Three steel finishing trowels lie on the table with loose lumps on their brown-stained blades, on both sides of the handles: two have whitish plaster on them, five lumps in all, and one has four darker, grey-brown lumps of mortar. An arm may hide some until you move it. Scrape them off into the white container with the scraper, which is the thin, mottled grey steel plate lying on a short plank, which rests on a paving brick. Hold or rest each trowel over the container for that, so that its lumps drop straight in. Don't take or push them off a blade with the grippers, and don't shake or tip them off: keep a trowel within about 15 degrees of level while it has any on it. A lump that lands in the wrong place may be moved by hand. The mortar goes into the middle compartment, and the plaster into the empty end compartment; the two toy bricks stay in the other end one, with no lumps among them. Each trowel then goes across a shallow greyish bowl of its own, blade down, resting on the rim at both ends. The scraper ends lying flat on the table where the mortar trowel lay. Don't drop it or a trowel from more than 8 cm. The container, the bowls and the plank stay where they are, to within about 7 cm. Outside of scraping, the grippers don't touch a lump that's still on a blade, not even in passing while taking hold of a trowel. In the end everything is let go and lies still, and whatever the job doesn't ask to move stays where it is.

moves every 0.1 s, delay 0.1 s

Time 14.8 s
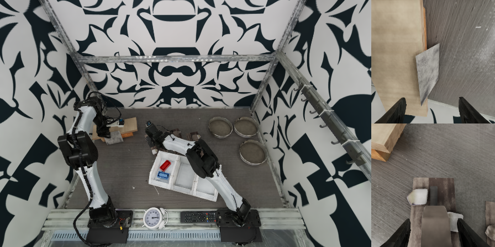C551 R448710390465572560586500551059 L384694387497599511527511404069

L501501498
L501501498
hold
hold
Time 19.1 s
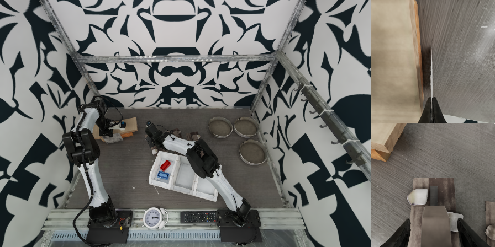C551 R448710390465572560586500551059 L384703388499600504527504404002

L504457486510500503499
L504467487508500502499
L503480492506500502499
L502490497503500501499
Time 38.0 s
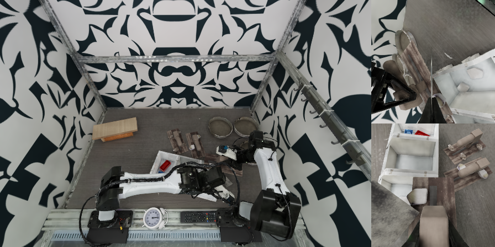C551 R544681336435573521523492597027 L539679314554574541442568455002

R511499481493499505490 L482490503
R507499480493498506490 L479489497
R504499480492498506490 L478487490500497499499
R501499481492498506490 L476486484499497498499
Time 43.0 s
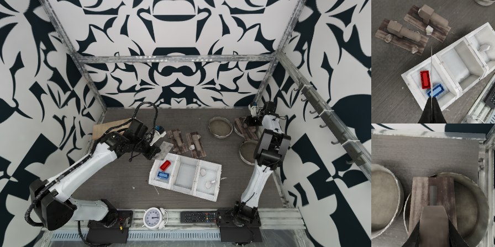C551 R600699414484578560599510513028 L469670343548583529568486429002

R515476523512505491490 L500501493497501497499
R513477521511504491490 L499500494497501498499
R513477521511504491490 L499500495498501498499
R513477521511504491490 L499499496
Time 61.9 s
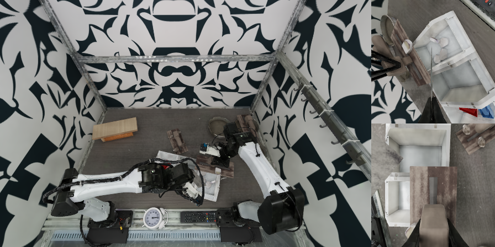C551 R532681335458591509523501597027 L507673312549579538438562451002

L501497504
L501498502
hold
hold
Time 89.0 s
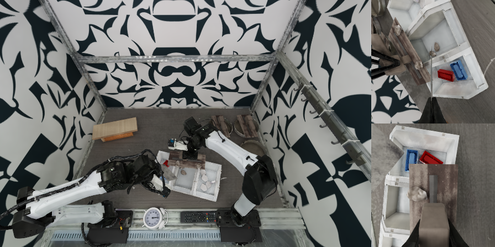C551 R497682343460592505512500599028 L474674318544579542442561446002

L503494503502499497499
L502497501
hold
hold
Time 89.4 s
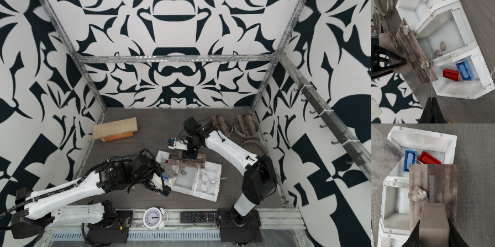C551 R497682343461592506513499599028 L474672319546577545445564447002

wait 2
R498499500 L506496500499498498499
R495498499499501500490 L513492501498497497499
R489498500 L526492500498497497499
R483500500 L537495498499498498499
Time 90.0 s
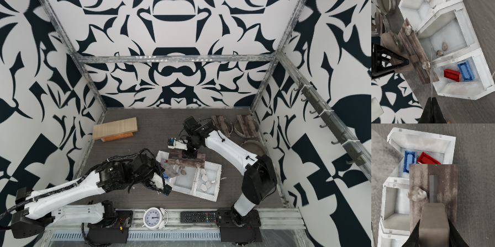C551 R496681344460591506513499599028 L476670320547576545447565446002

R479502500 L546500496
R477503501 L550500497
R477502502 L553498499500497499499
R476501503499500499490 L554496500501497498499
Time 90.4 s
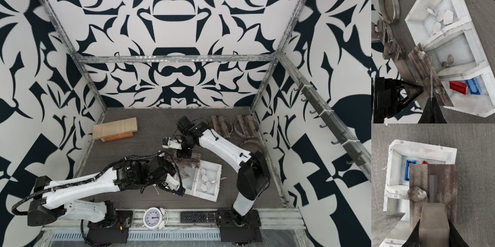C551 R489682344460592505513500599028 L490671318546577544446564445002

R478500504 L548499502501497498499
R481500503 L542503505501497499499
R490502500 L525512511500498501499
R497503498 L512519516500500502499
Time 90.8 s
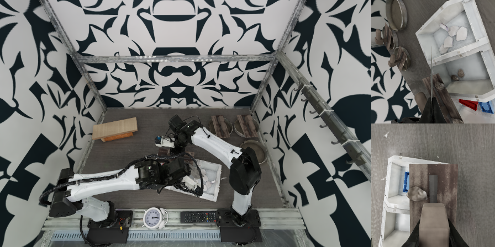C551 R481681346460591505512499599028 L505671318547576545447565445002

R501503497 L503520515501501503499
R502502497 L501521512502502503499
R502502497 L501522505501503504499
R502502497 L501521501500503504499
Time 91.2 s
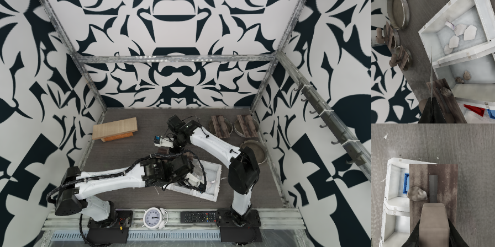C551 R481682346460591505513500599028 L507673322547575547448566446002

R501502497 L501517501500502503499
R501502498 L500514501499502503499
R500501498 L500514501499501503499
L499513500499501503499
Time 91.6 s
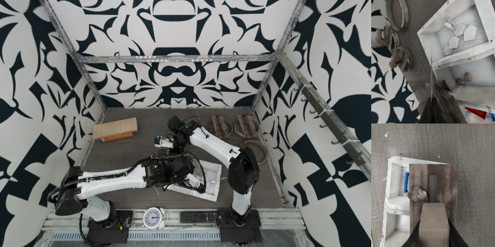C551 R481682346461592505513500599028 L508675322548574547448567447002

L499514500499501504499
L499513499499501504499
L499509499499501503499
L498504499
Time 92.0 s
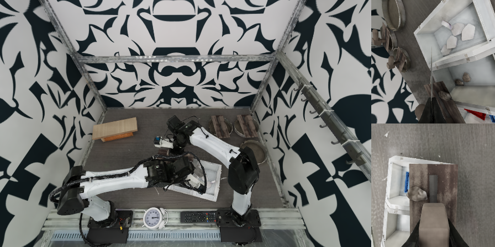C551 R481682345461592505513501599028 L508677323546576546446565447002

hold
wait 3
R501500501 L499503500
R501499502 L498506500
R506497499501499502490 L496505501500500498499
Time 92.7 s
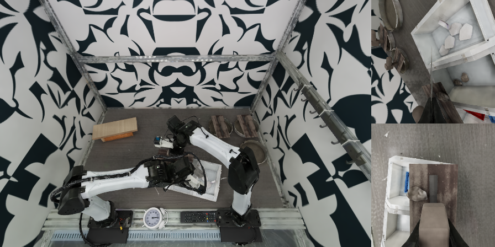C551 R481682345461592505513501599028 L508679322545577546445564447002

R512494495501498503490 L495501501501500496499
R517493494501498503490 L490501500
R521492492500498503490 L488499500
R520488495501499504490 L483497496500499500499
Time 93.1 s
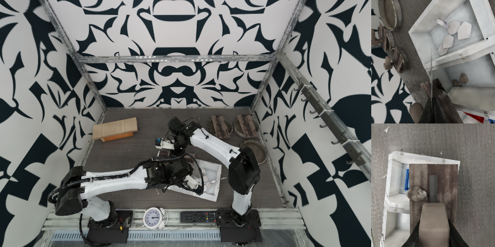C551 R483684344462592503512501599028 L506681323547575546446566448002

R519489494502499504490 L479498490499497501499
R518492494501499502490 L475499484499497502499
R516494494 L472500480499497503499
R516494496 L474498478499497504499
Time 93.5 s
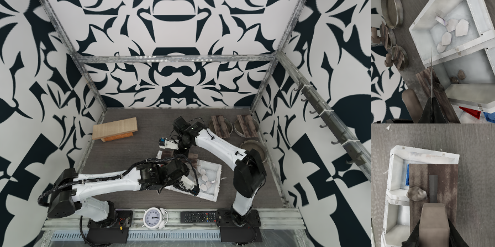C551 R487683344460592504512501599028 L502679321548574547448567447002

R518495495 L476496478499498504499
R523495493 L489486486500497502499
R526495492 L500479493501497500499
R533496490 L516477505501498498499
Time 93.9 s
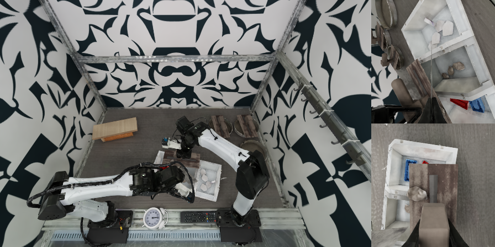C551 R491682344461592505513501599028 L497679315546576545445564447002

R538497489501498502490 L530477514501500496499
R540498487500497502490 L533490519
R539498486500497502490 L532501521
R528498487500496502490 L522511515500500500499
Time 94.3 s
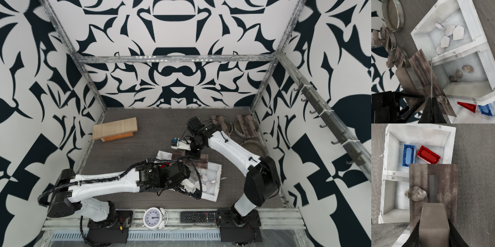C551 R502682343461592506514499599028 L504676318546576546446565447002

R519499488499496502490 L515516509500501500499
R513500489499496502490 L506506504501501497499
R511499488498497503490 L499503503501501497499
R515498487499497503490 L493502504
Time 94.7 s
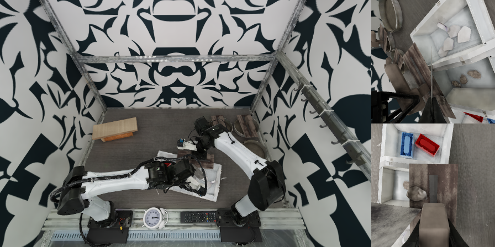C551 R508683343462592506513499599028 L508680321546576546446565447002

R519496488499498503490 L488499504
R521495488500498503490 L483498503
R520496489499498502490 L482499501
R518499490 L476502494499498502499
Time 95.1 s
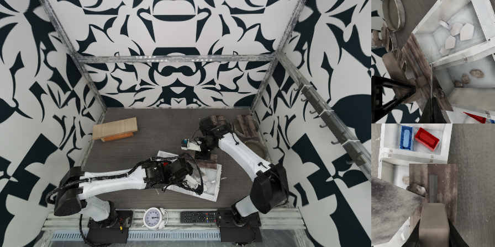C551 R513682343462592507513498599028 L506679323549574546447567448002

R514500491498498501490 L473504487499497504499
R512500491 L469504481499497504499
R511500491 L467504479499496505499
R509500490 L469500477498498505499
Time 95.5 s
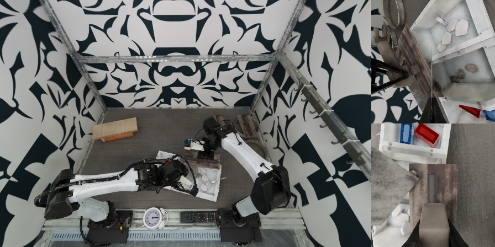C551 R516682343462592506513498599028 L501679320549573547448568448002

R507500490498500501490 L471496478498498505499
R505500490 L478487484498499504499
R505501489 L485478489
R505501489 L490480494
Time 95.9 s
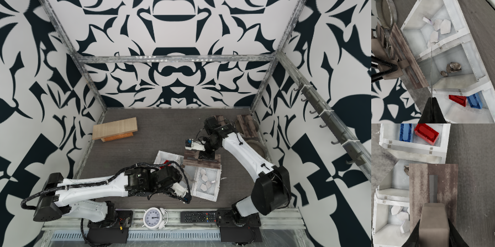C551 R517682343462592507513498599028 L494678314546577545445564447002

R505501490 L495482497
R504501491 L496486498
R501501494 L497488499
R500501496 L498487499502498498499
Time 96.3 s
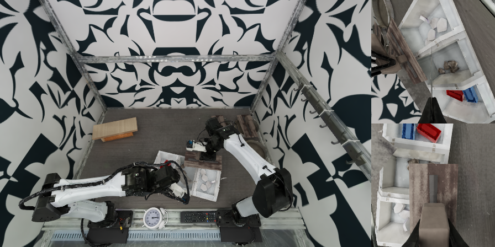C551 R518682341462592506513499599028 L492676313545578544443563447002

L499487499502498497499
L500486499502498497499
L500487500501499497499
L501491501
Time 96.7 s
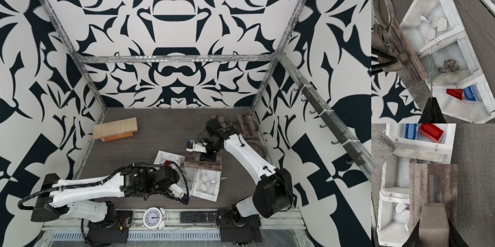C551 R518682340461592505513500599028 L492675313545577545444563447002

L500496501
hold
hold
hold
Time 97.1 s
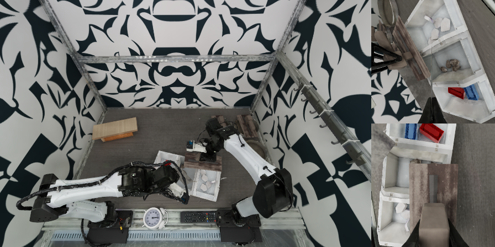C551 R518682340461592505513500599028 L492673313546576545445564447002

hold
R508498501500506499490 L501501501500499500499
R516495502499511498490
R531488502499523498490 L502502509494495499499
R542482501499532498490 L504503517489491498499
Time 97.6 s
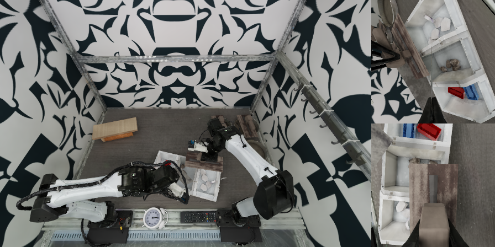C551 R521681340461592507518501598028 L492673313546576546446565446002

R554479500499543497490 L507499533478483494499
R560479500498549497490 L507498544470477492499
R561479504499554498490 L506496552462472488499
R560478508499556499490 L505497552457470486499
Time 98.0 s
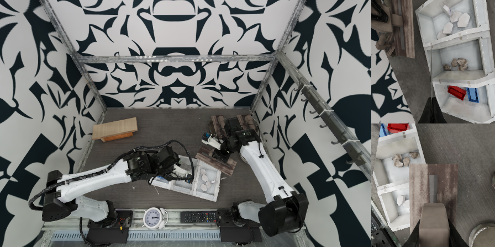C551 R537673340467591524556499583028 L493669328542580542465557426002

R557481514501556500490 L502504549454469484499
R557483520503557500490 L500510545452469483499
R557487526504557499490 L497518541450469483499
R558490529504558499490 L496521539449468482499
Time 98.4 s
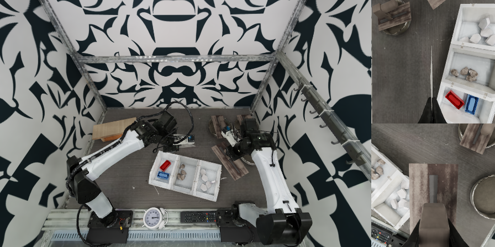C551 R554670341483592535591502541028 L493666352544586527506527404002

R560494535505558498490 L494527536449468481499
R562498540505559498490 L492531534449467480499
R565503545506559497490 L491537533450467479499
R568506548507560496490 L492539535452467477499
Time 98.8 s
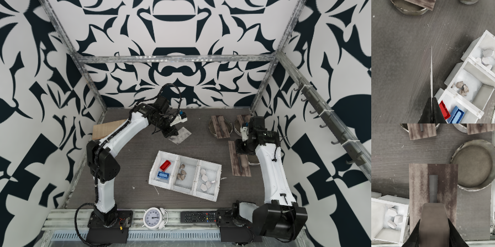C551 R570672346502594534599503487028 L488673371553585509544482412002

R571510550508560494490 L491549530451466477499
R574513552509560493490 L490556527450466477499
R574519551509558492490 L491558525453467478499
R574523549509556491490 L491560523455468478499
